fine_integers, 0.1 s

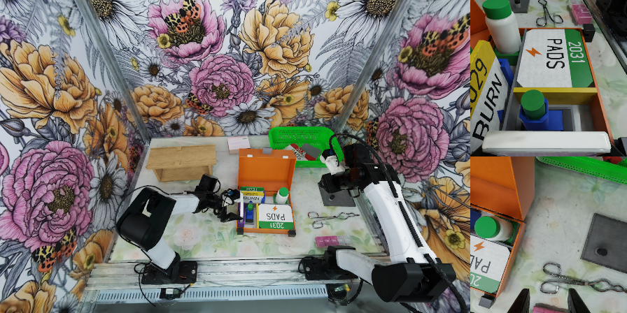R 251 -292 235, 45 12 -88, 26 -97 0, 33. L 225 35 85, -5 -88 -47, -100 6 0, 81. Camera -155 65 881, 65 -2 -76, -2 -100 0
25102,-29178,23472,-29644,-3855,-7357,3334,22475,3478,8497,15026,-15966,9117,8145

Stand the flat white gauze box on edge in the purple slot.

25104,-29158,23481,-29634,-3861,-7359,3398,22468,3480,8490,15013,-15984,9126,4110
